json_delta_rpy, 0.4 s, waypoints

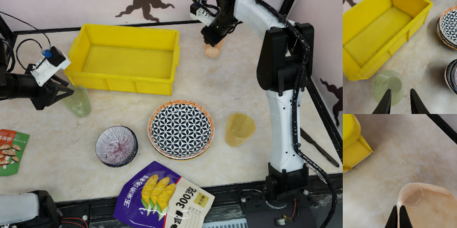R 543 -208 90, 37 21 -91, 64 -76 8, 5. L 313 241 175, 41 -58 -70, -86 -51 -8, 25. Camera -117 -1 715, 50 -6 -86, -11 -99 0

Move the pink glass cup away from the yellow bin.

{"right": {"position": {"x": -3.7, "y": -24.0, "z": 41.9}, "rotation": {"roll": 0.0, "pitch": -0.1, "yaw": -2.3}, "grip": 0.00}, "left": {"position": {"x": -0.1, "y": 0.0, "z": 0.0}, "grip": 0.28}}
